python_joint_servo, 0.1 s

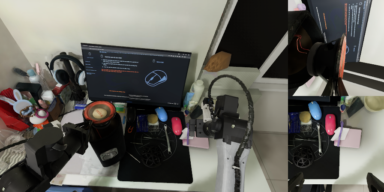R joints -13 76 98 -83 -6 -12, 276 -273 311, 50 0 -87, 1 -100 1, 93. L joints -27 44 75 -53 -12 -94, 221 159 394, 91 -22 -35, 34 -9 94, 8. Camera -52 -37 872, 66 1 -75, 5 -100 2
right.servo_j([-0.221, 1.333, 1.717, -1.449, -0.105, -0.202])
right.gripper.move(0.093)
left.servo_j([-0.467, 0.767, 1.314, -0.917, -0.216, -1.643])
left.gripper.move(0.008)

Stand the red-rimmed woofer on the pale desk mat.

left.servo_j([-0.162, 0.802, 1.426, -0.821, 0.027, -1.550])
left.gripper.move(0.000)
